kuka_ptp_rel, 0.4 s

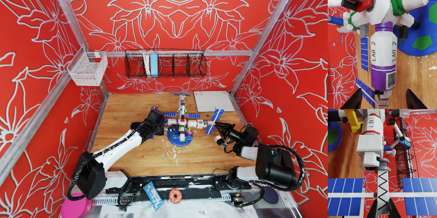R joints -20 77 12 61 -66 -92, 295 -250 173, 70 72 -2, 4 -1 100, 16. L joints -38 73 54 -25 -8 66, 299 89 186, 64 -35 -68, -71 5 -70, 61. Camera -148 96 863, 64 -2 -77, -3 -100 1

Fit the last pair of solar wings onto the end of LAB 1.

R: PTP_REL {A1 0.03, A2 3.73, A3 -1.14, A4 4.77, A5 0.05, A6 0.17}
R: GRIP(0.0)
L: GRIP(62.3)
